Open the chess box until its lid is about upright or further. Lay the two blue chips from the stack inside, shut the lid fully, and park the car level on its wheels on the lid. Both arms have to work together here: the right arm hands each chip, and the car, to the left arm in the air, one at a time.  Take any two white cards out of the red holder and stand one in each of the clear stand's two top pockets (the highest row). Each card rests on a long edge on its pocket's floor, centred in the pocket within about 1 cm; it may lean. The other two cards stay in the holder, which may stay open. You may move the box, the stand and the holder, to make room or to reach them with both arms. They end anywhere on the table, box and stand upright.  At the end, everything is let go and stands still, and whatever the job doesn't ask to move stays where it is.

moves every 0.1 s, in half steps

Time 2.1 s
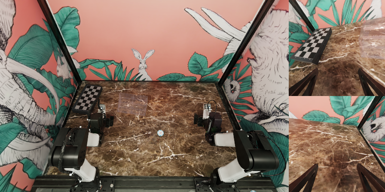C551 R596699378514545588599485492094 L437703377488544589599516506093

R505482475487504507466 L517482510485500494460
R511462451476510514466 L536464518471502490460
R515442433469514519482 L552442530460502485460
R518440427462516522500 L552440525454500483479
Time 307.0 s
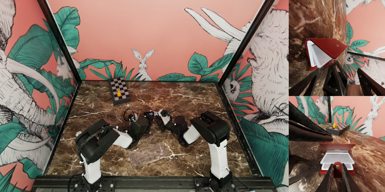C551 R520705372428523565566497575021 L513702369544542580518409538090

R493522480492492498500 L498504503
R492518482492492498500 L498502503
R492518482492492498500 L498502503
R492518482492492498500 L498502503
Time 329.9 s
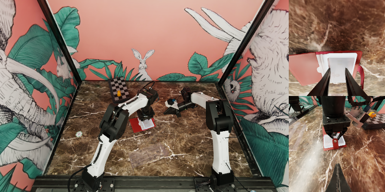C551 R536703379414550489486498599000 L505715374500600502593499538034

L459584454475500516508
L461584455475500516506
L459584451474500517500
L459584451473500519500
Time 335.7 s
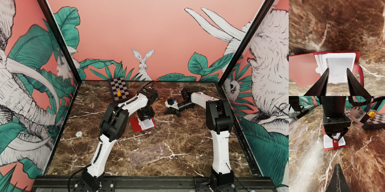C551 R536703379414550489486498599000 L506715374502600501593498538041

L473564471479500516500
L480544479486500513500
L486526488491500508500
L485528489491500508500
L486528488491500508500
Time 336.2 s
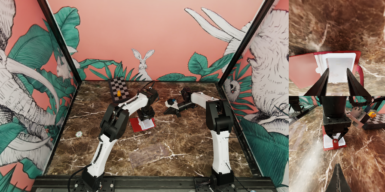C551 R536703379414550489486498599000 L506715374501600501593499538041

L486528488491500508500
L485528487491500508500
L485528487491500508500
L486528488491500508500
L486528488491500508500
L486528488491500508500
L485528487491500508500
L486528488491500508500
L486528488492500509500
L485528487491500508500
L486528488491500508500
L486528488491500508500
L485528487492500509500
L478554474485500514500
L471576463479500518500
L466588455475500520500
L466588455475500520500
L467586456475500520500
L466586455477500521509
L466586455477500521509
L463586456474500522505
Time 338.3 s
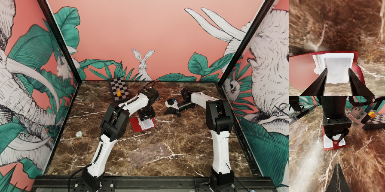C551 R536703379414550489486498599000 L507715375502600502593498538049

L459586454474500522500
L459586454474500522500
L459586454474500522500
L471554470482500515500
L483520486491500508500
L483522486491500508500
L483524486491500508500
L483524486491500508500
L483524486491500508500
L483524486491500508500
L483524486491500508500
L483524486491500508500
L483524486491500508500
L483524486491500508500
L483524486491500508500
L483524486491500508500
L483524486491500508500
L483524486491500508500
L483524486491500508500
L483524486491500508500
L467528477488498514500
L451530468483498518500
L438532460480496523500
L426534451478496527500
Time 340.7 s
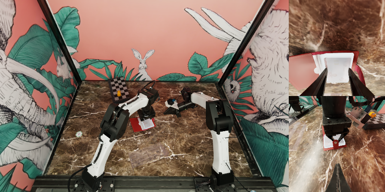C551 R536703379414550489486498599000 L507715375502600502593498538049

L425534451475498527500
L428536452475498527500
L432536454475498527500
L432534454476498526500
L432534454476498526500
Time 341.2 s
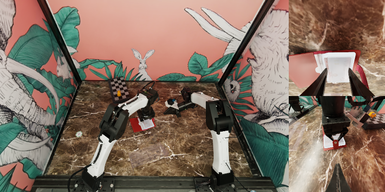C551 R536703379414550489486498599000 L506715374502600502593498538049

L442532460478498522500
L452530466482498520500
L458528472484498516500
L464526475486498513500
L467524477487500511500
L472522480488500509500
L478522483489500507500
L483520486491500504500
L485520487493500505500
L485520487493500505500
L482520487493500505500
L485520487493500505500
L483520486491500504500
L483520486491500504500
L483520486493500505500
L482520487493500505500
L482520487493500505500
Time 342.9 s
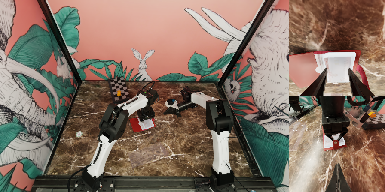C551 R536703379414550489486498599000 L506715374502600502593497538049

L483520486491500504500
L483520486491500504500
L483520486493500505500
L482520487492500507500
L482520487492500507500
L483520486490500506500
L483520486491500504500
L468524480487500511500
L451528472484498516500
L435532465481498521500
L422536458478496527500
L421536457476496526500
L423536457476496526500
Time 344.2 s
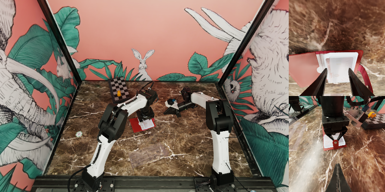C551 R536703379414550489486498599000 L505715374503600502592497538049

L429534460478498527500
L429532460478498527500
L429532460477498528500
L439530466482500524500
L449526469484500521500
L456524473486500517500
L461522476487500515500
L466522479489500512500
L471520482490500510500
L475518484491502508500
L480516486493502505500
L482516487493502505500
L480516486493502505500
L480516486492502507500
L480516486492502507500
L480516486492502507500
L480516486492502507500
L480516486492502507500
L482516487492502507500
L480516486492502507500
L480516486492502507500
L480516486492502507500
L482516487492502507500
L480516486492502507500
L480516486492502507500
L480516486492502507500
L480516486492502507500
L482530483488502514500
L483540481484502521500
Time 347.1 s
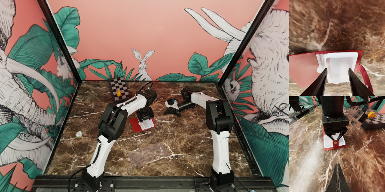C551 R536703379414550489486498599000 L505715374503600501592497539049

L484546479481502526500
L480546482483502522500
L478548478486502520500
L481548480488502516491
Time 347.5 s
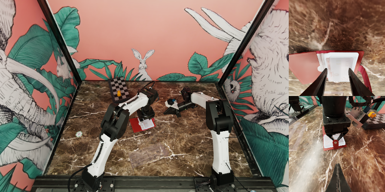C551 R536703379414550489486498599000 L505715374499600498592501538048

L488548484489502515491
L486548485488500516495
L482548483487500515500
L482548483489500515500
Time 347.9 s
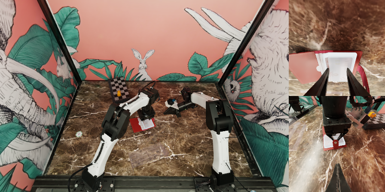C551 R536703379414550489486498599000 L506715374498600498592502538041

L482548483489500515500
L485538487493500512500
L488526493497500510500
L488526493495500509500
L489526491495500509500
L489526491495500509500
L488526493495500509500
L488526493495500509500
L488526493495500509500
L489526491495500509500
L489526491495500509500
L488526493495500509500
L488526493495500509500
L488526493495500509500
L488526493495500509500
L488526493495500509500
L488526493495500509500
L488526493495500509500
L484540484494500506500
L479556472493500501500
L479554472492500502500
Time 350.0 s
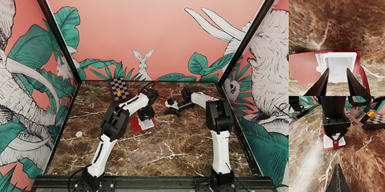C551 R536703379414550489486498599000 L506715374500600500592500538041

L480552475489500503500
L460552466480500514500
L440550457477498521500
L424548448474498526500
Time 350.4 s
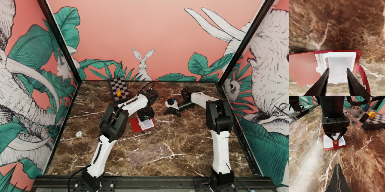C551 R536703379414550489486498599000 L506715374502600503592497538041

L405546440470498533500
L406544442470498533500
L409544442470498533500
L412544444470498533500
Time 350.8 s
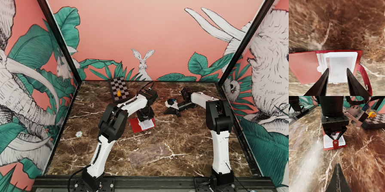C551 R536703379414550489486498599000 L505715374502600503592497539041

L412544444470498533500
L430538453474498526500
L442534460477500521500
L449530464480500519500
L449532464479500518500
L456530468482500515500
L461528471483500513500
L466526474485500510500
L472524477486502508500
L477522480487502507500
L480520482488502505500
L484518484489502503500
L484518484489502503500
L484518484491502504500
L483518486491502504500
L483518486491502504500
L484518484491502504500
L484518484491502504500
L484518484491502504500
L484518484489502503500
L484518484489502503500
L484518484491502504500
L483518486491502504500
L483518486491502504500
L484518484491502504500
L484518484491502504500
L484518484491502504500
L483488486492502502500
L484458488492502502500
L479442488496506500540
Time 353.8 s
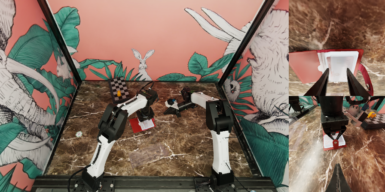C551 R536703379414550489486498599000 L505714373501600502592499538050

L475424488501512498540
L479430497513524493533
L483430502523536488513
L487434507529544484507
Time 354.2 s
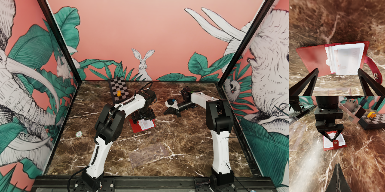C551 R536703379414550489486498599000 L502712369500600500595500531092

L495440518533548482500
L498444524537550479500
L500446525539552480500
L502446524540552479500
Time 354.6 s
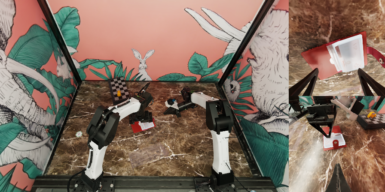C551 R536703379414550489486498599000 L499711367505599508599494509092

L506444526541552477500
L508442530542552475500
L507442529543552476500
R483502490499494502500 L508442530543554476500
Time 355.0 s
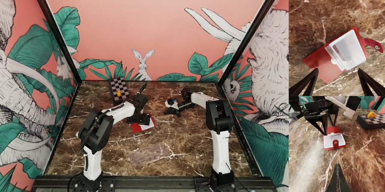C551 R536703379414550489486498599000 L497710366515597517598487486092

R465504480498488503500 L509442528542554478500
R450508471499482506500 L509442528543554476500
R441506467498478508500 L510442526543554476500
R441502467499478511500 L510442524543556476500
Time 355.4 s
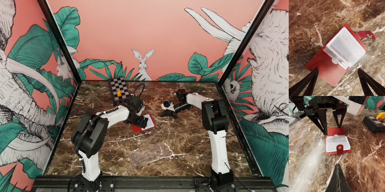C551 R531706376415550482479499598000 L495710366526594523591484462092

R443498468498480512500 L511438525545556477500
R446498470498482512500 L514438524546556475500
R450502471499484511500 L513438521546556475500
R455506477498490508500 L515440522546556475500
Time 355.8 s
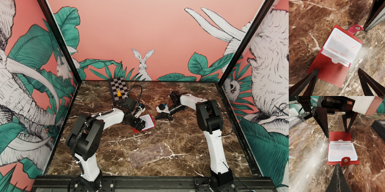C551 R522708371416547473469499595000 L494710365540588525576483438092

R461510483498494508500 L515440522546556475500
R466514490499498506500 L516440521546556475500
R473520491497500505500 L514440520548556476500
R482524492495502504500 L515440518548558476500
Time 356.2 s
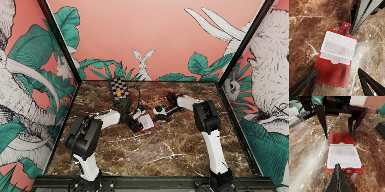C551 R518710369416546472467497594000 L493710365551582524559487420092

R487522495495502504500 L515440518549558475500
R490518497497502505500 L520454518545544468500
R492514498 L523470516540530463500
R493514496 L524480514534518464500
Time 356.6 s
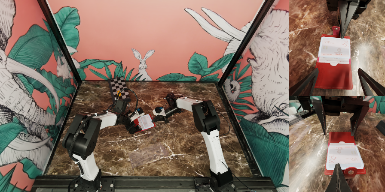C551 R517712369416546472468497595000 L493710365562574524544492411092

R493512496 L527478522530512467500
R494510494 L524470530530508471500
R495510493 L522466533527506472500
R497510494 L520466530524506474500
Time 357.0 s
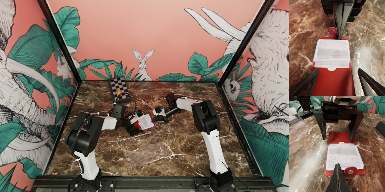C551 R517712369415545473468496595000 L495714365571566526540493409092

R497510494 L518470529521504475500
R497510494 L518472524520504477500
R497510494 L515468522518504480500
R497510494 L512464520516502484500
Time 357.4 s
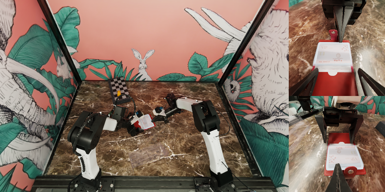C551 R517712369415545473468496595000 L497715366574560529540494408092

R497510494 L506464517514502487500
R497510494 L506466515511502488500
R497510494 L506466515510504490500
R498510495 L506466515510504490500
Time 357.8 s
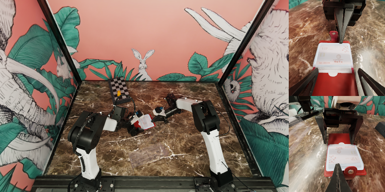C551 R517712369414543473468497595000 L497715366575560529540495409092

R498510495 L506466515512504491500
R498510495 L506466515512504491500
R500510496 L506466515512504491500
R500510496 L506466515512504491500
R500510496 L506466515512504491500
R500510496 L506466515512504491500
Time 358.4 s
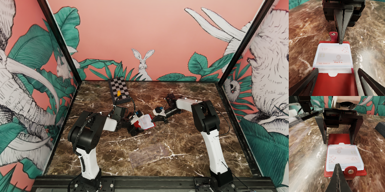C551 R517712369414543472468497595000 L497715366576559529540495408092

R500510496 L504468514511502493500
R500510496 L504472514510502494500
R500510496 L503476511507502495500
R500510496 L502478508506502497500
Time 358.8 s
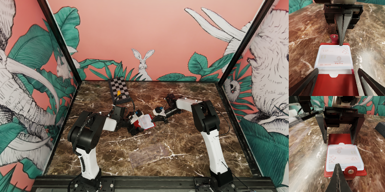C551 R517712369414542472468497595000 L497714367577557529539495408092

R500510496 L502478508506500497500
R502510497 L502480508506500497500
R502510497 L502480508506500497500
R502510497 L502480508507500499500
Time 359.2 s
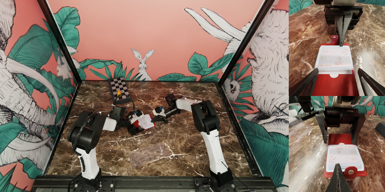C551 R516712369414542472468497595000 L498714367577556529539495408092

R502510497 L502482508505500498500
R502510497 L502482508
R502508497 L502482508505500498500
R502510497 L502482508505500498500
R502510497 L502482508
R502510497 L502482508505500498500
R502510497 L502482508
R502508497 L502482508505500498500
R502508497 L502482508
R502508497 L501486507
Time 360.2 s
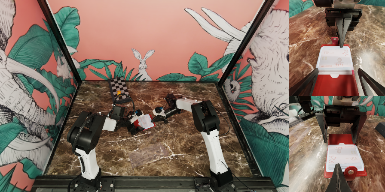C551 R516712369414542472468497595000 L498712367578555530539496408092

R502508497 L502492505
R502508497 L501496503
R502508497 L501496503
R502506497 L501496503
R502508497 L501496503
R502506497 L501496503
R502508497 L501496503
R502506497 L501496503
R502506497
R502506497
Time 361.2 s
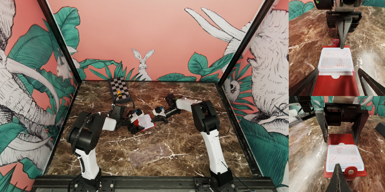C551 R516712369414542472468497595000 L498711368578555531539497408092

R502506497
R502506497
R502506497
R502506497 L501508503
R502506497 L503512506
R502506497 L504514509
R502506497 L507520508
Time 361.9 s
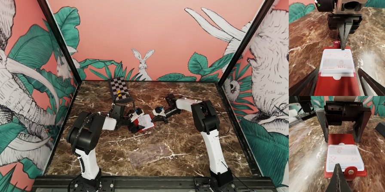C551 R516712369414542472468497595000 L498710369578554532539498408092

R502506497 L508528507
R502506497 L510532503
R502506497 L512532502
R502506497 L509526500
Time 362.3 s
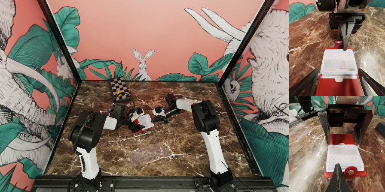C551 R516712369414542472468497595000 L499711371578554532539498408092

R502506497 L507524499
R502506497 L506524497
R502506497 L505524496
R502506497 L505524496
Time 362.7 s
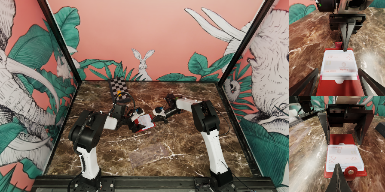C551 R516712369414542472468497595000 L499711371578553532539499408092

R502506497 L502526497
R502506497 L504526498
R502506497 L505526496
R502506497 L504524498
R502506497 L503524495
R502506497 L503524495
R502506497 L503526495
R502506497 L503526495495500504500
R502506497 L503526495
R502506497 L503526495
R502506497 L503526495
R502506497 L503528495495500504500
R502506497 L503526495
R502506497 L501520498
